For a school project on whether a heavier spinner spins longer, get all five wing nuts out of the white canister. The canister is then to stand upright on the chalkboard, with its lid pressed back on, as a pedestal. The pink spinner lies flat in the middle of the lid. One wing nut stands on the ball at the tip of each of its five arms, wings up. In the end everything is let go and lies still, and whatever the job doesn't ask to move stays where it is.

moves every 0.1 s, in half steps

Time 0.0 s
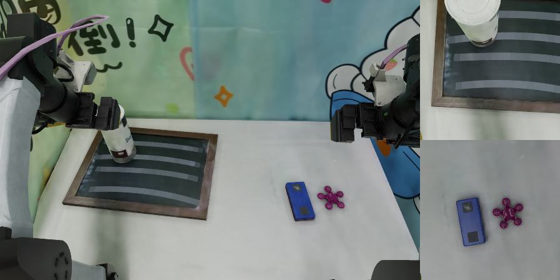C549 R572610344502591542600502491095 L436609356500589546600502495094

R473510508507494503500 L498514523504496499500
R446522519511486506500 L494526548506492499500
R438524520513484508500 L493532554506490499500
R429516526520484511500 L492536566510488500500
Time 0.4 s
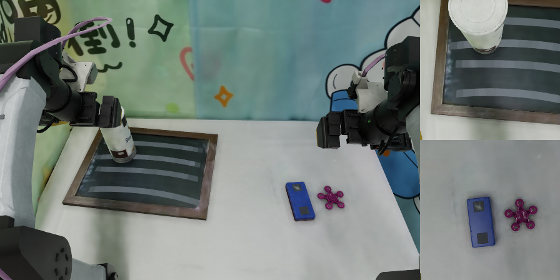C549 R566615346497590543600504498095 L435613361499588547600502498094

R426510530526484512500 L492536574512486500500
R416514534527482516500 L489538583514484500500
R413514536529480516500 L486538589516482499500
R413512540529480518500 L486542591516480499500
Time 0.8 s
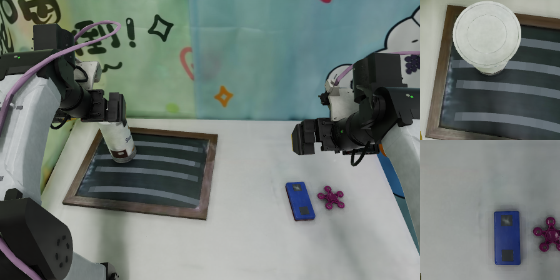C549 R554621349488586549599509509095 L433620372496586551600502505094

R411512541529480518500 L488538589518480499500
R412508543531482517500 L492522566514486500500
R410508543531480519500 L495508541512490500500
R410504543531480519500 L497498521508494501500
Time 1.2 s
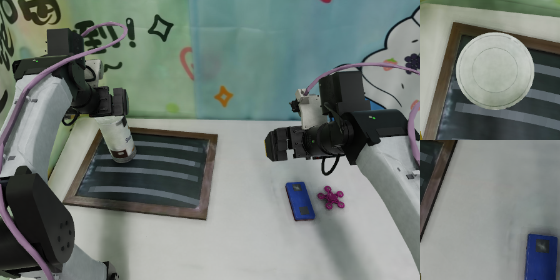C549 R540627353477581555597513522095 L432624381492583555599501512094

R412502543531480519500 L502498510
R410502543531480519500 L503502504
R409502541531480519500 L504504501
R408504543531480519500 L502504500
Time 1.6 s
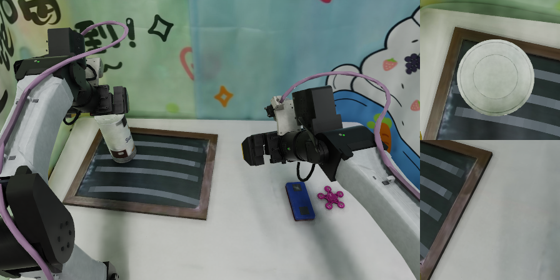C549 R528632357466572560593516534095 L432624382492582556599501513094

R406506544530478520500
R406510544528478520500
R406508544530478522500
R405506542530478522500
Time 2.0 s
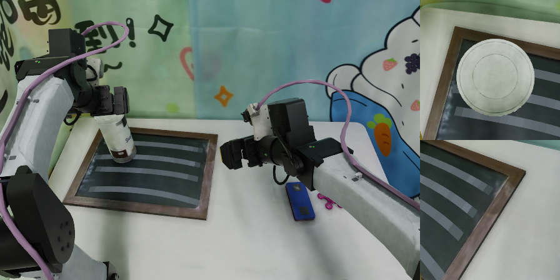C549 R515638362455564562588518545095 L432624382492582556599501513094

R405504540530478522500
R403502540530476522500
R403502538530476522500
R403502536532476521500
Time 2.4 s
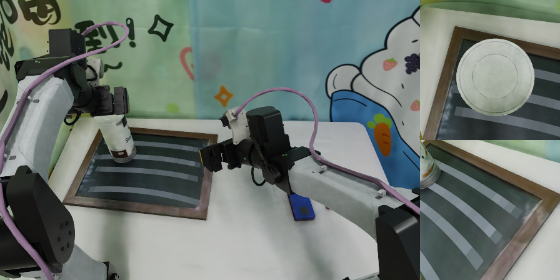C549 R501644367444556562581518556095 L432624382492582556599501513094

R404500534532476521500
R404498532532474521500
R406498531532474521500
R404496530532474521500
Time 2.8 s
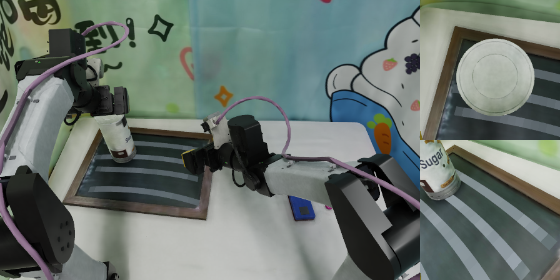C549 R489651371435547560573518566095 L432624382492582556599501513094

R402492530534474521500
R400482532536472523500
R398476535538472524500
R398476533538472522500
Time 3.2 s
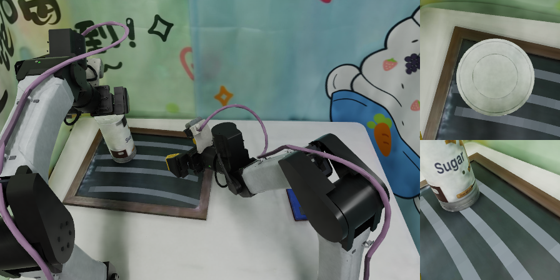C549 R475657375426537556564516575095 L432624382492582556599501513094

R399480528536472523500
R401484526536472521500
R403488524534472521500
R410490521531474519500
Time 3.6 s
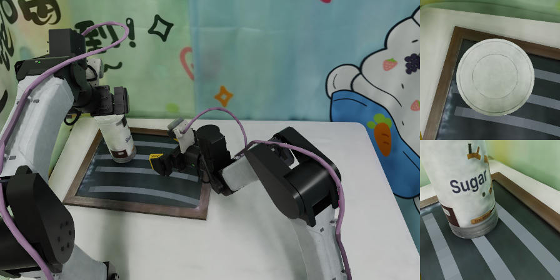C549 R463660380418526551555512582095 L432624382492582556599501513094

R433486511527478516500
R442484505522480513500
R448484504520482513500
R448488506520484511500
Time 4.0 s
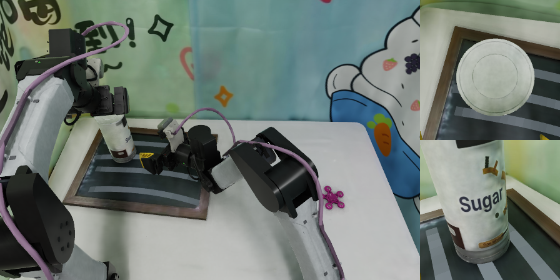C549 R454661383412516546547507588095 L432624382492582556599501513094

R454498501518486509500
R461502498513488506500
R467498497513488506500
R469494499511490506500
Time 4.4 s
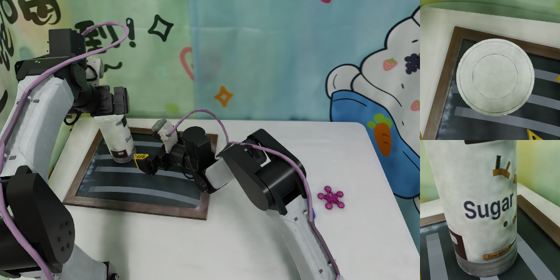C549 R449663384410513543543505590095 L432624382492582556599501513094

R471494499511490506500
R471498499511490506500
R471500497511490504500
R477500496509492505500
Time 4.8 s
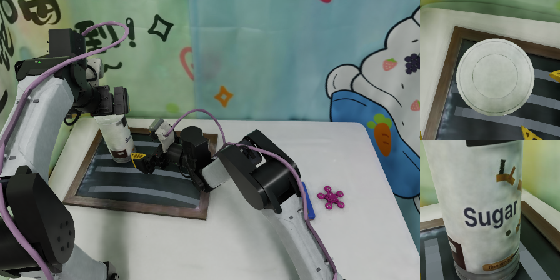C549 R447663385409510541541503591095 L432624382492582556599501513094

R483496493507492503500
R487494492507494503500
R487494494507494503500
R487494494507494503500
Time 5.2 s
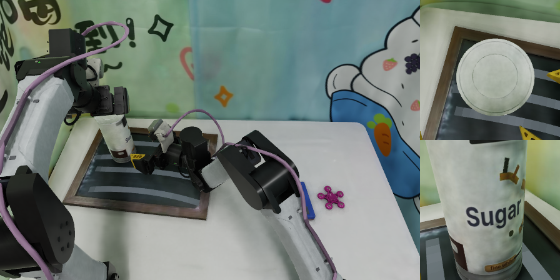C549 R446663385409510540540503591095 L432624382492582556599501513094

R487494494507494503500
R491496493505496503500
R493498495
hold
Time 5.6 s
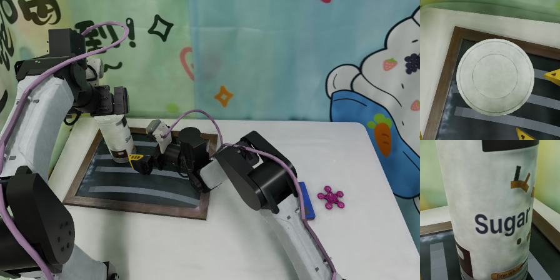C549 R445663384408508538539502592095 L432624382492582556599501513094

hold
hold
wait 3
R481512509 L497516521
R460522517 L495530541
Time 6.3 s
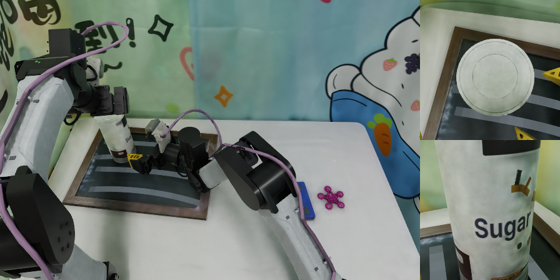C549 R443662385408506538538501593095 L432624382492582557599501513094

R445526521 L492548552
R446530517495502497500 L492560552
R458526517495504495500 L493556546
R478520516493504495500 L493534534
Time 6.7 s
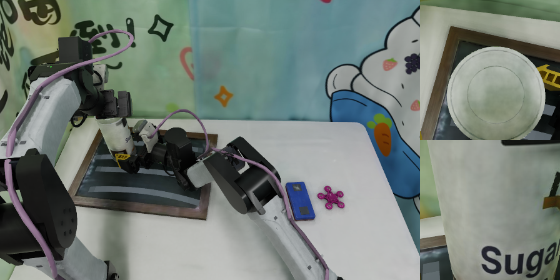C549 R434664387407504536536500593095 L431632387492583555599501513094

R484518517493506495500 L493526534
R486518516493506495500 L495526531
R482518515493506495500 L495530529
R484518511493504495500 L494534527
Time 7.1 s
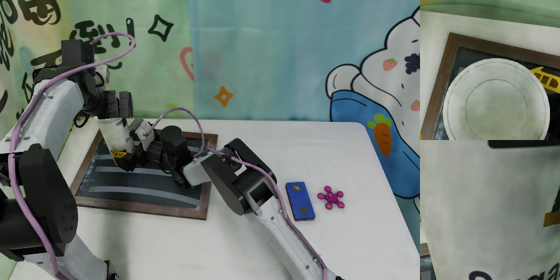C549 R431665389407504537537499593095 L431634390492582556599501513094

R485518510493504495500 L494532525
R485518510493504495500 L494530523
R486518512493504495500 L494530523
R489518510493504495500 L495526521
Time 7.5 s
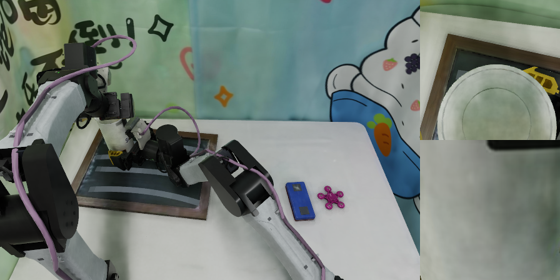C549 R429665390407504537537500593095 L431636391492582557599501513094

R495516507493504495500 L495522519
R499516504493504495500 L494518515
R501514504495504495500 L496518513
R501514504495504497500 L496518511
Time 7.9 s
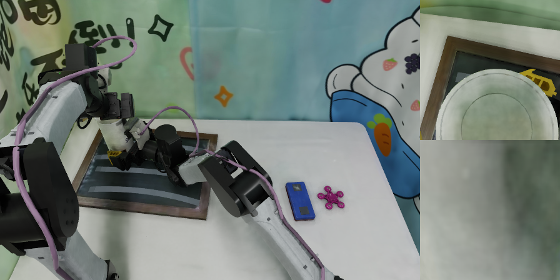C549 R428666390407505537537500593095 L431637392492582557599501513094

R501512504495504497500 L496518511
R501510504 L495516509
R501508504 L497510507
R500504502 L498502502
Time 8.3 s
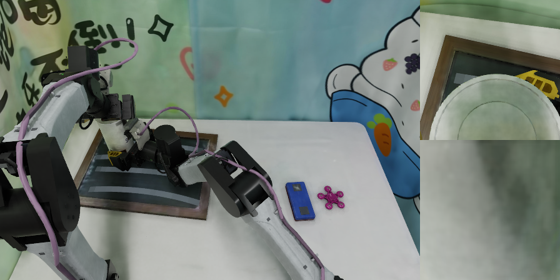C549 R428667391408507538538501592095 L431639393492582556599501513094

hold
hold
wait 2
R500500500500500500493 L500498500500500500493
R500500500500500500493 L500498500500500500493
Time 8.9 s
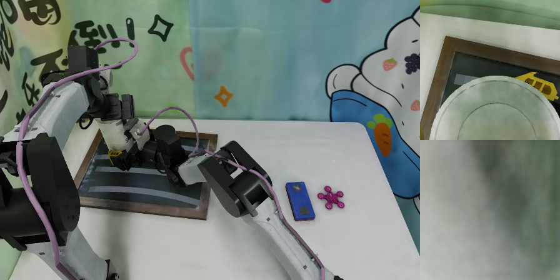C549 R428667391408508538538501592090 L431639394492582556599501513090

R500500500500500500486 L500500500500500500486
R500500500500500500486 L500498500500500500486
R500500500500500500486 L500498500500500500486
R500500500500500500486 L500498500500500500486
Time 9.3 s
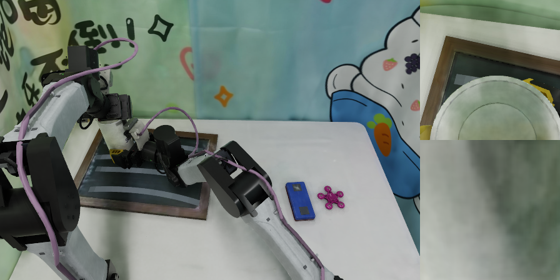C549 R428667390408508538538501592075 L430639394491582556599501513078

R502500502500500500486 L500498500500500500493
R502500502500500500493 L500500500500500500493
R502500502500500500493 L500498500500500500493
R502500502500500500493 L500494500
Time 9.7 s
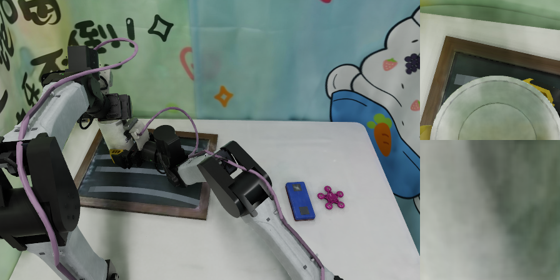C549 R428667390408508538538501592075 L430639393491582556599501513077

L500488500
L500482498
L500476498
L500466500
L500456500
L500436500
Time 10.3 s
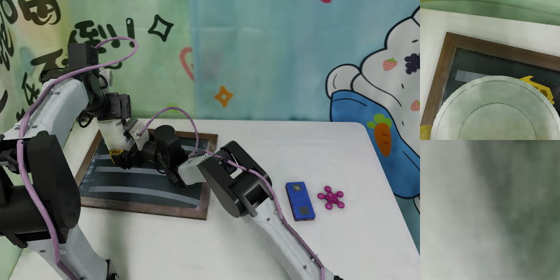C549 R428667390407507537537501593075 L430639393491584553599502513077

L500418502506502501490
L493402483508500501490
R500508502 L484390466512498502490
L483408458510498500490
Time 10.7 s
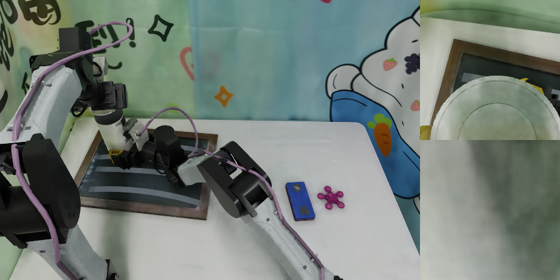C549 R428667390407507537537501593075 L429628392490583555599502514077

L478428437
L477438431502498498490
L478440425
R500468502507500505490 L475426409502498498490
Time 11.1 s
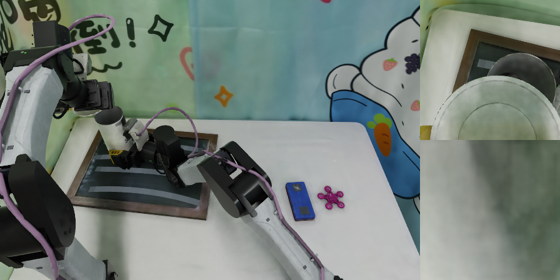C549 R428667390407507537537501593075 L424621382489583555599503516077

R499438504514500512490 L473418395504498497490
R498416502516500514490 L473420395
R498392502519500517490 L478430400502500498490
R498372502521500519490 L486442411
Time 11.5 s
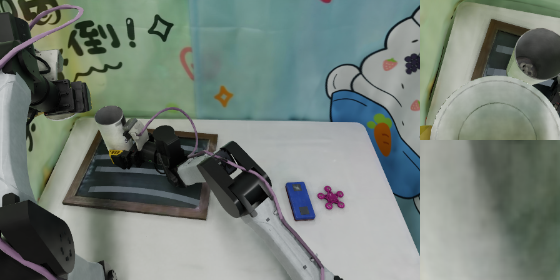C549 R427667390407507537537501593075 L418609367486582556598503520077

R503358504523502515490 L488452415497502496490
R505346505524502510490 L488456413
R505348505526502512490 L498466436
R504350501529500516490 L508474460
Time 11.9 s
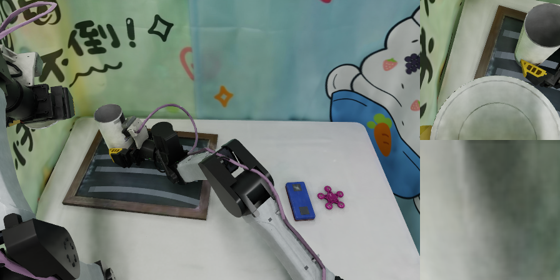C549 R428667391409513539539502592075 L415604357487583554598502521077

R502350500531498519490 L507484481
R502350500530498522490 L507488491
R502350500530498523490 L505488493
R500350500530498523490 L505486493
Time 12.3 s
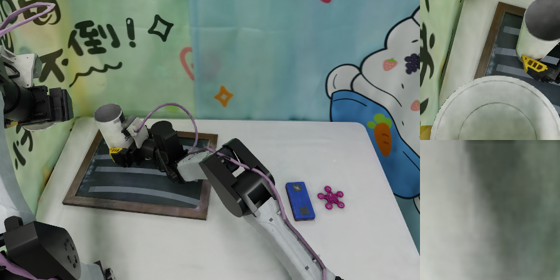C549 R428666391409514539540501592075 L415604356487584553598502520077

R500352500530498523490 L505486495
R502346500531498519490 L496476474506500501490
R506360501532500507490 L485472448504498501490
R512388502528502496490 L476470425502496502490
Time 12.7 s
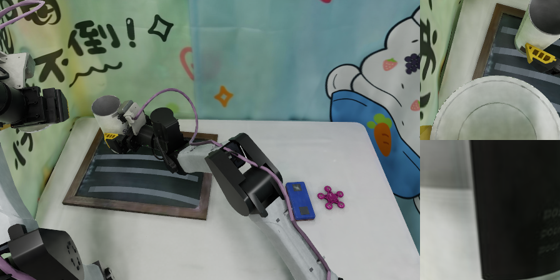C549 R429645392409502541540491591074 L415601351489582556598499519077

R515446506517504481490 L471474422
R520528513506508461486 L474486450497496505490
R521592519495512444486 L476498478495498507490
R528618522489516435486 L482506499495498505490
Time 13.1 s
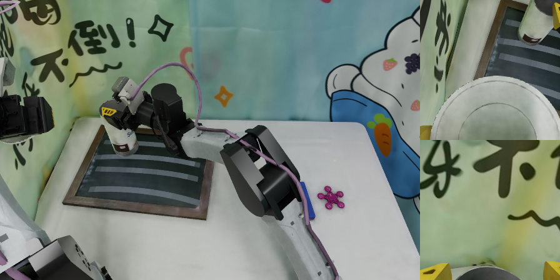C549 R432629393410501544542474587053 L413597342489582557598500520077

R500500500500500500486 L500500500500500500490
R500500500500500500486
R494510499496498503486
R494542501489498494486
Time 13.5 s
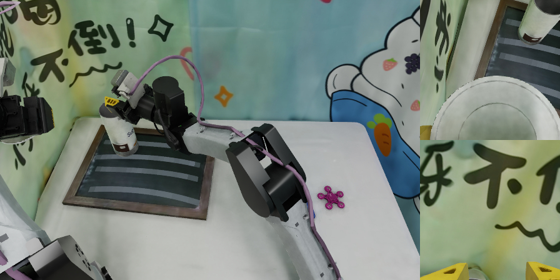C549 R434622393411497546544468584032 L413597342489582557598500520077

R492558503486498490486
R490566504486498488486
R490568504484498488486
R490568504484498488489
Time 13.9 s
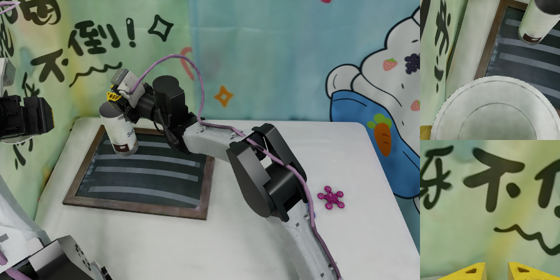C549 R434621393411496546545468584011 L413597342489582557598500520077

R490566504484498488492
R490562504486498490494
R492556503489500492500
R493548505491500493500
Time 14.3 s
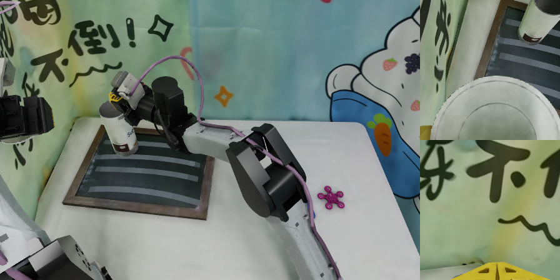C549 R433625393411501546543470585000 L413597342489582557598500520077

R495540505493500495500
R499524504
R500504500
R500490500
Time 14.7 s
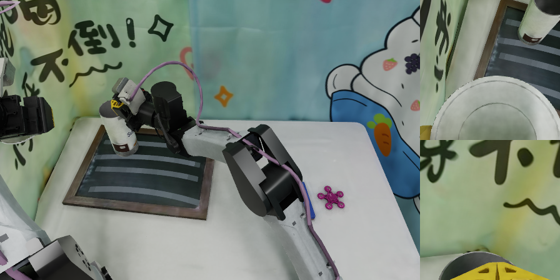C549 R433630393411505545542472586000 L413597342489582557598499521077

R500490500
R500488500
R518506487495504507540
R536524474489508508540
R546552468484512511540
R544548473484514513540
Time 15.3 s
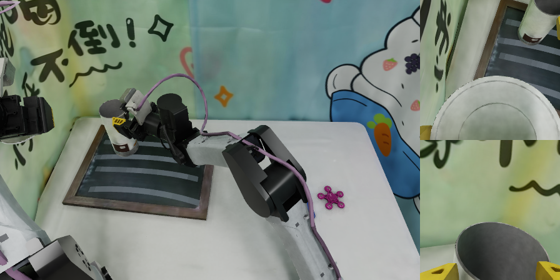C549 R437639390412506547545479587057 L413597342489582557598499521077

R538548482486516512540
R530542485488516514529
R524536488491516518513
R518542489490514516505
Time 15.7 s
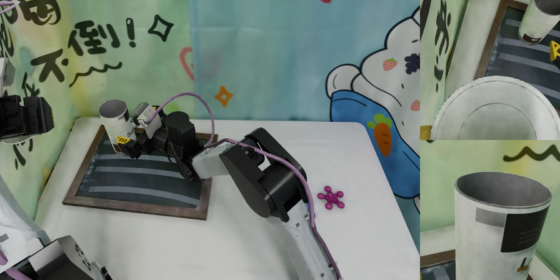C549 R442647388415507552551487585094 L413597342489582557598499521077

R511538490492510511500
R507548491491510508500
R505548493491508506500
R505548491491508506500
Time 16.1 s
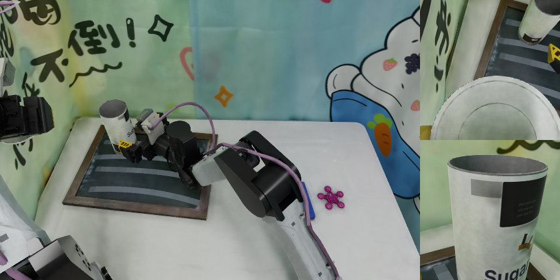C549 R443652388417505555555494583094 L413597342489582557598499521077

R505548491490508504500
R505544491492506503500
R503538491494506501500
R503536491494506501500
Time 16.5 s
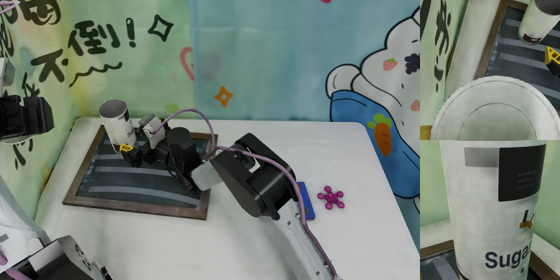C549 R443656388418505557557498582094 L413597342489582557598499521077

R505536491494506501500
R505538491494504501500
R505536491494504499500
R505532491496504499500
